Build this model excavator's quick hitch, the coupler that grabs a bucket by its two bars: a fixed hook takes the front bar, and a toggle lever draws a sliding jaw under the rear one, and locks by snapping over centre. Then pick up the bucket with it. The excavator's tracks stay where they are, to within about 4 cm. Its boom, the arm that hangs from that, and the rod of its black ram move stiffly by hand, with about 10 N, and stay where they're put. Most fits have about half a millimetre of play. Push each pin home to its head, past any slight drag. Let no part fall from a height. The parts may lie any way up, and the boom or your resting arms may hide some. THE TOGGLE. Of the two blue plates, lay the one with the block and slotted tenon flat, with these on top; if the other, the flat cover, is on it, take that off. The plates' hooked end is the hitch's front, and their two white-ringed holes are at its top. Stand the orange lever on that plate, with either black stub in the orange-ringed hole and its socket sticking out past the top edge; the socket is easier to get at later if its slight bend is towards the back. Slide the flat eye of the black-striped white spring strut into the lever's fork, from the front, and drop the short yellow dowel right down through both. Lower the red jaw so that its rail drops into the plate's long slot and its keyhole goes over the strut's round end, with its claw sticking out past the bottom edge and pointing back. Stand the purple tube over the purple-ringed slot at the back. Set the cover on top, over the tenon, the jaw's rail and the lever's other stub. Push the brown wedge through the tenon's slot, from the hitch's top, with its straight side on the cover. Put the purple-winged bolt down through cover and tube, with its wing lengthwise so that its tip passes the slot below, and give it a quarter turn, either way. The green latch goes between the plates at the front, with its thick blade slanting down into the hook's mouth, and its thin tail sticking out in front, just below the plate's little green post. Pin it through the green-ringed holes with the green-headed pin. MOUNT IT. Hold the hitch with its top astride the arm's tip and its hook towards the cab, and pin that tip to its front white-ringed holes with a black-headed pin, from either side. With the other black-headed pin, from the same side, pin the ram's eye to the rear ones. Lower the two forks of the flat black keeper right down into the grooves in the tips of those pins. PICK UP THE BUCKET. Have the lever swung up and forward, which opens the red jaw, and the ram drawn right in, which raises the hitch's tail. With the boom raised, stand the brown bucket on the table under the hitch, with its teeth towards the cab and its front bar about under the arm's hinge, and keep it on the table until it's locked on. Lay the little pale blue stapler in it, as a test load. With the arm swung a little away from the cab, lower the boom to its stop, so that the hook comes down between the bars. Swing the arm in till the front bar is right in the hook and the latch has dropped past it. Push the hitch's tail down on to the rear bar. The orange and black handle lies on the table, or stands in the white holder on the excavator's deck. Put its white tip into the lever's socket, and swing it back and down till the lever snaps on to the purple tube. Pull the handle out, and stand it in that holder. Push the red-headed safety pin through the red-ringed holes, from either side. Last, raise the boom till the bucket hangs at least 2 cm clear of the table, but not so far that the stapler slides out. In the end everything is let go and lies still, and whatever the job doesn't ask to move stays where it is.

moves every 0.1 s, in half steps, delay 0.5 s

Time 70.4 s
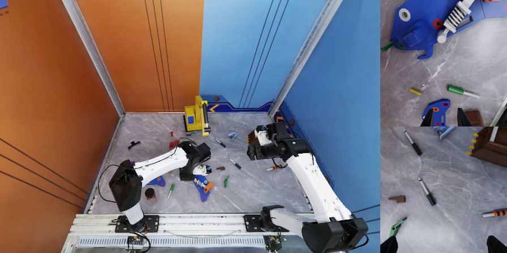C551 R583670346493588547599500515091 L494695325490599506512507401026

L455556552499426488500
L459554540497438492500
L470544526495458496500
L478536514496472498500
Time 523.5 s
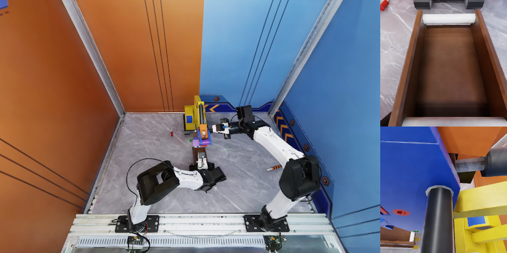C551 R526660372410541517492446584000 L517714353490555583599501511095

R569606596499544464500 L506494456498500499500
R566604594496540467500 L490494466499494502500
R566600585492536470500 L477496469500490504500
R565590562487532472500 L480486450496496509500
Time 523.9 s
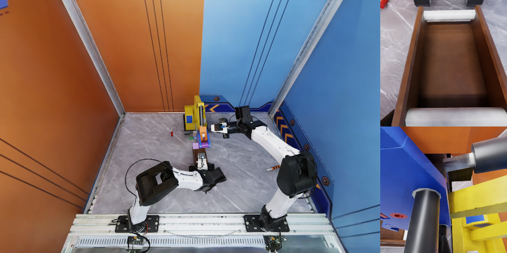C551 R526664376411541521493444583000 L517713351490556582599501511095

R565584545484530473500 L486472431494502513500
R568582535483530472500 L469462432485516522500
R567582532483530472500 L448460446475526530500
R553566514481520480500 L405472463466532535500
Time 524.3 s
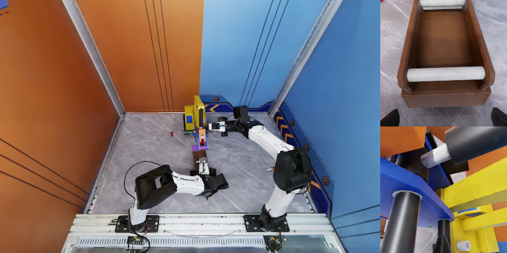C551 R526668385415543529496439579000 L518713344492558581600501509095

R538552498478512485500 L370494471457538544500
R527536482478504491500 L369520468451542538500
R514522462475496497500 L389534464444546529500
R504504446476488504500 L427540463439550511500
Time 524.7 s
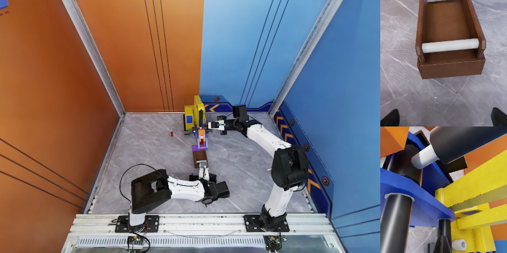C551 R526669387415543530497438578000 L516708334493561579600506503095

R494486435478482509500 L454542462438550495500
R490474446486482511500 L485528471442552477500
R491464458492484512500 L505516476448552464500
R495462469497488512500 L520492485462554451500
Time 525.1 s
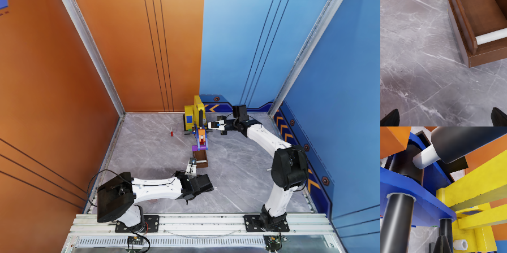C551 R526669387415543529496439579000 L497703331496573568598517487095

R497462474501490512500 L528472491473556440500
R496460476502490510500 L531448495490558433500
R495460478502490510500 L533430500503560428500
R497464479503492508500 L529410500519562427500
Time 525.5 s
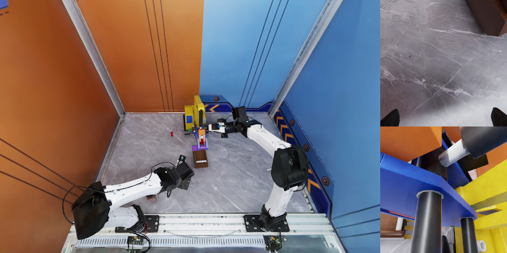C551 R526673382415547523494448585000 L487706329507587549595510470095

R498464486505494507500 L523396502533562427500
R498470490506496505500 L513386506554560435500
R496474494506496505500 L503382512569558440500
R495480496505496504500 L496398527583556456500
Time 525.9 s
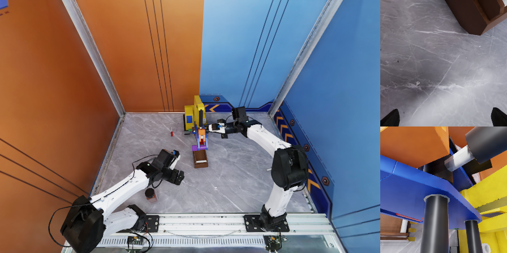C551 R526672381413546519493450586000 L484701331540586532586478454095

R494484495505496504500 L491414542594554470500
R494484495505496504500 L490448548585548481500
R495486497505496504500 L486476551574542489500
R493486497505496504500 L492490536551532491500
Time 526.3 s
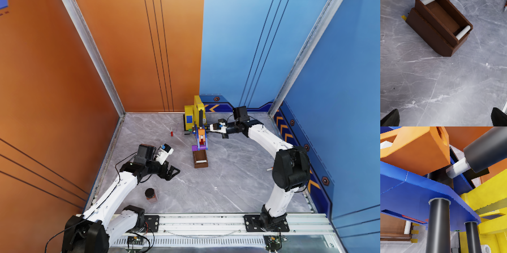C551 R527670379413545518493451587000 L481688335569564534566464434095

R493486497503496504500 L496494522535524492500
R495488497503496504500 L505488507524518492500
R495488497 L508488502515514492500
R495488497 L510490498509512491500
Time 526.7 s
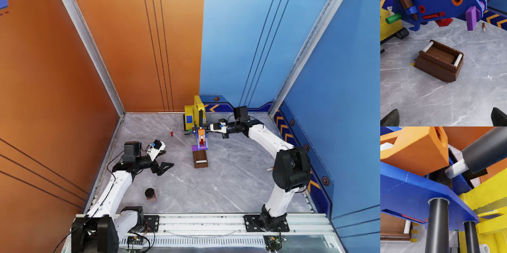C551 R527670379413545519493450586000 L476679343582540541550485414095

R495488497 L508492497504510491500
R495488497 L509494495501510489500
R495488497 L509496495500510491500
R495488497 L507496495499508493500
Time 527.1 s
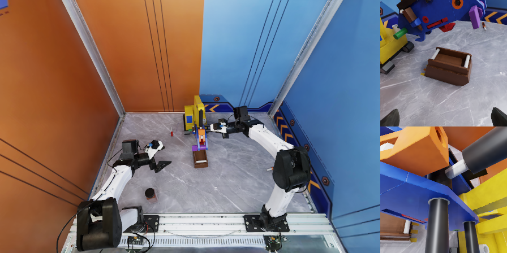C551 R527670379413545519493450586000 L474680348585534541543500410095

R495490497 L504496495498506495500
R495490497 L504496497
R495490497
R495490497
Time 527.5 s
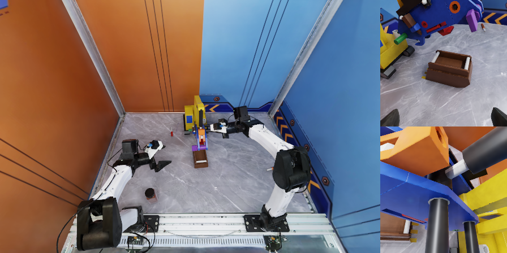C551 R527670379412545519493450586000 L474679348586532540541502409095

R496490498
R496490498
R496490498
R496490498
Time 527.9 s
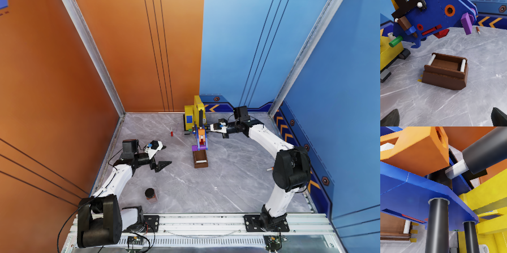C551 R527670379412545519493450586000 L475679347588529537539500408095

R496492498
R496492498
R495494497
R495494497
R495494497
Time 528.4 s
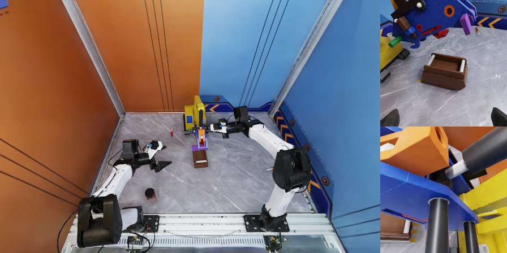C551 R527670379412545519493450586000 L475679347588529537538500408095

R495494497
R495494497
R495494497
R495494497
R496496498
R496496498
R496496498
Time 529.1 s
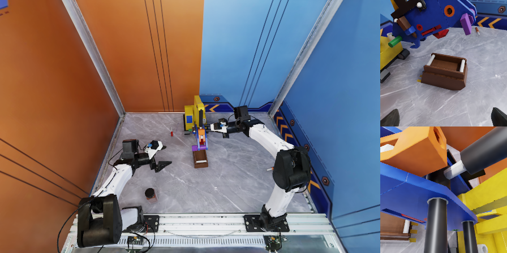C551 R527669379412544519493450586000 L475679347588529537538500408095

R496496498
R505496494497496501514
R516498490496494500511
R529500494479494499523
R540514495461496494515
R533518523452498495517
R522540546446502492509
R523616569442516477506
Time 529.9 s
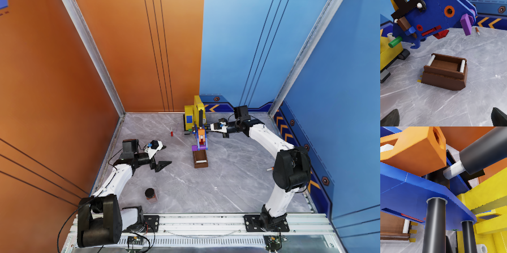C551 R527668380412544519493448585007 L475678347588529537538500408095

R521678577440526467500
R518698560443528462500
R512686548452528461500
R519670543458528462500
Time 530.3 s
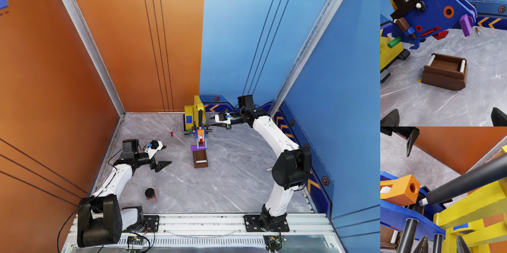C551 R526648380406534511489443581032 L475678347588529537539500408095

R528666544461530461500
R542668551462532459465
R542668551464532460465
R546670553464532460485
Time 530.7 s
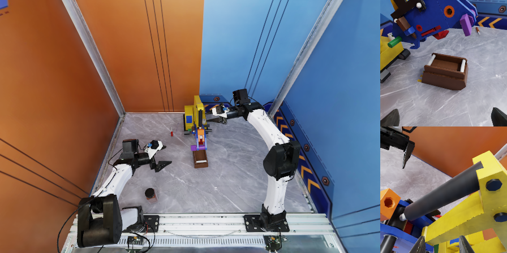C551 R521649384405531503487450585035 L475678347588529537539500408095

R552672554463532458500
R554674555463534458500
R555674553463534458500
R541648531461524466500
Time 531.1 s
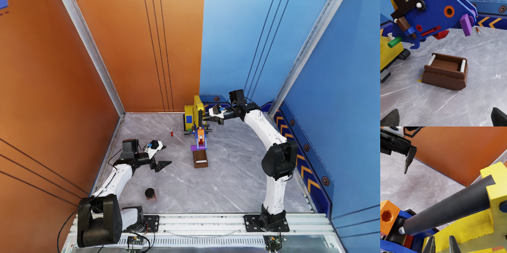C551 R517649383405530501485451586008 L475678347588529537539500408095

R529600509466516475500
R513540473474506485500
R503498444481498493500
R506498441486500493500
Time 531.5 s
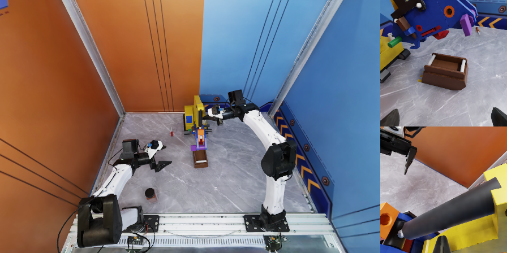C551 R517651383405531501485452587000 L475678347588529537539500408095

R508496446492504489500
R508504455495506487500
R510512465497508483500
R510516469495510482500
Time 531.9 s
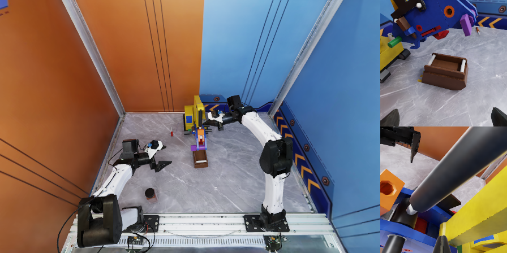C551 R519661383406534497485466593000 L475678347588529537539500408095

R510516469496510480500
R510518480498510481500
R510520494500510482500
R509524500500510482500
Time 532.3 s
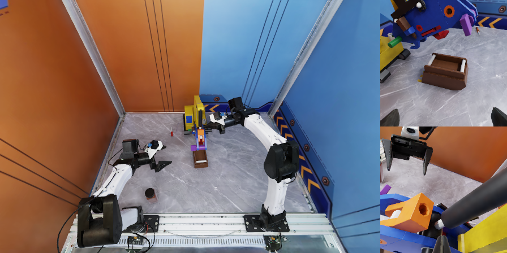C551 R519657375405531493483468593000 L475678347588529537539500408095

R508528502498510481500
R515544520502518477500
R522558537506522469500
R529570556510528465500
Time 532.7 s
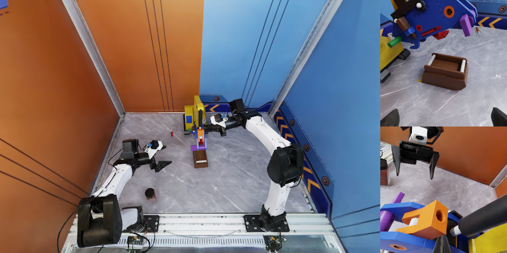C551 R520656370405531492482470594000 L475678347588529537539500408095

R534578572515532460500
R531576566512532461500
R531576559507530461500
R531574550504528464500
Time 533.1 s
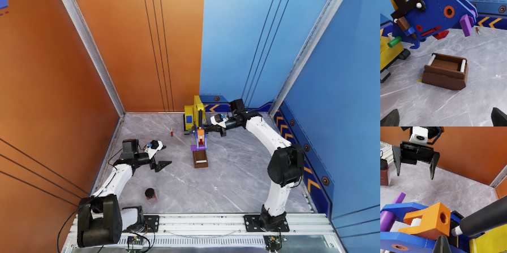C551 R520656370405531492482470594000 L475678347588529537539500408095

R531574546501528465500
R531574546499526464500
R532574544499526466500
R531572542499526466500
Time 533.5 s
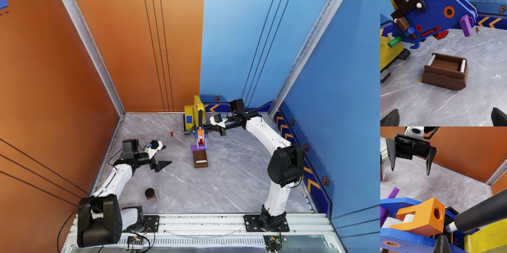C551 R520657372406533495484466593000 L475678347588529537539500408095

R529572541498524468500
R529570541498524468500
R529570541498524468500
R530570539498524468500
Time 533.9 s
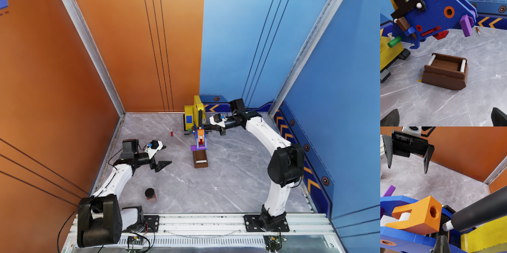C551 R520657373406533497484464592000 L475678347588529537539500408095

R528570538498524468500
R528570538498524468500
R527570540498524468500
R528570538498524468500
R528570538498524468500
R528570538498524468500
R500500500500500500500
hold
R501504503
R502506505
R500504504
R498504504
R499502502
R499500502500500500500
R498500499
hold
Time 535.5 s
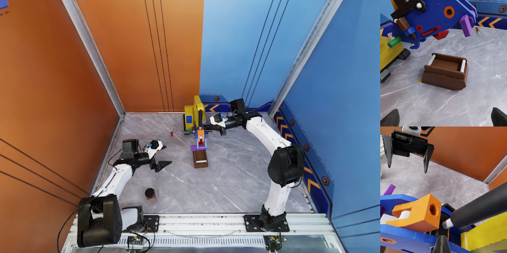C551 R520657373406533497485465592000 L475678347588529537539500408095

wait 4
R511500492498498499500
R521500484496494498500
R545490486
R562476492
R564468524515504501514
R559472544525510499512
R537496558532514493520
R520514569537518487511
R509534573537520482517
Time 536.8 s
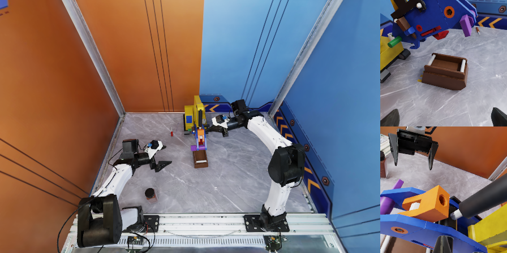C551 R524659372406535495484469594000 L475678347588529537539500408095

R508550571531522482512
R507540554525518485509
R504526542519514487500
R501508529517510493500
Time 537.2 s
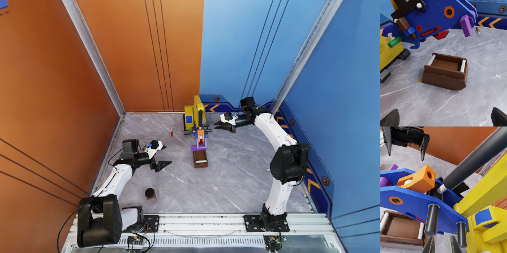C551 R533657378407536503489463592019 L475678347588529537539500408095

R500498522514508494500
R500494518512506494500
R499488515511504496500
R500488513511504496500
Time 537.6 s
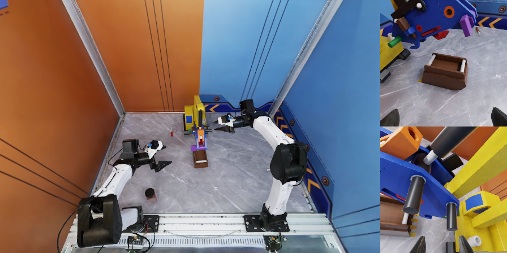C551 R534665384410541512492456589035 L475678347588529537539500408095

R500486513511504496500
R499488511508504497500
R501488507507502499500
R498486504
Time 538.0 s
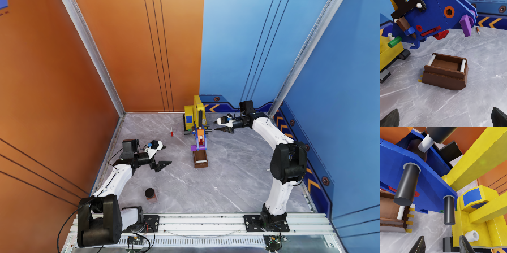C551 R535668386411542516494453588036 L475678347588529537539500408095

R499488502
R498488499
R498488499
R498488499
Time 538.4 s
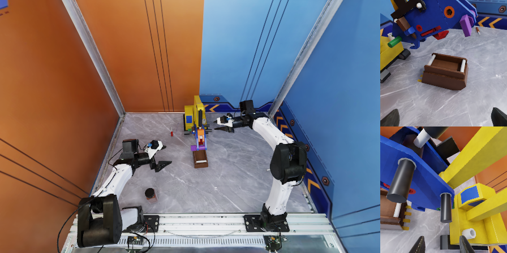C551 R535668387412543518495452587036 L475678347588529537539500408095

R498488499
R498490499
R499492497
R499496497
R499496497
R499496497
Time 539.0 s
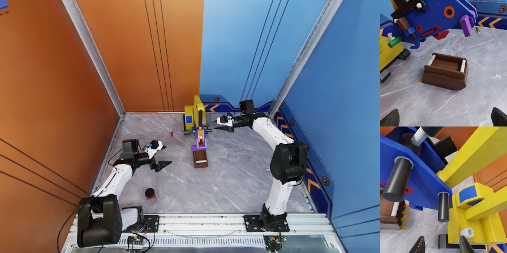C551 R535667388412543519495451587036 L475678347588529537539500408095

R499496497
hold
hold
hold
hold
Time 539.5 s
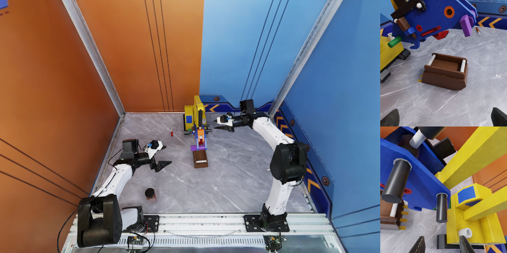C551 R535667388412543520495450586036 L475678347588529537539500408095

R493502505500502500500
R485502513503502499500
R467510513
R455520516
R452530517
R457540519496504498500
R471550519495504497500
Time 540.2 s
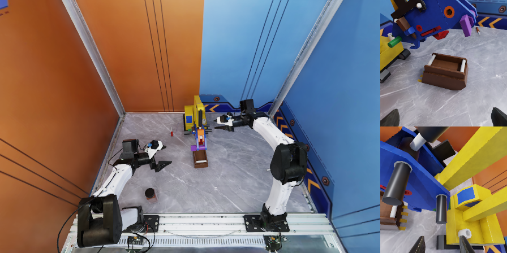C551 R534666388412543520495450586036 L475678347588529537539500408095

R480558519490504497500
R491560518489504495500
R497556516489504495500
R500552513491504496500
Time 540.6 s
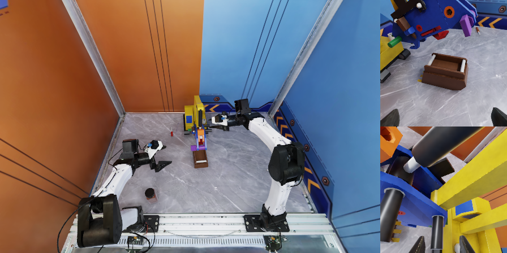C551 R527664388411541519494446584036 L475678347588529537539500408095

R500548513491504496500
R500548513491504496500
R501548512491504496500
R502544510493502497500
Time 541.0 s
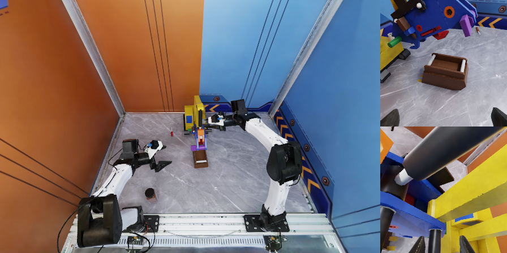C551 R523665388411540519494446584036 L475678347588529537539500408095

R502532505495502497500
R502516501
hold
hold
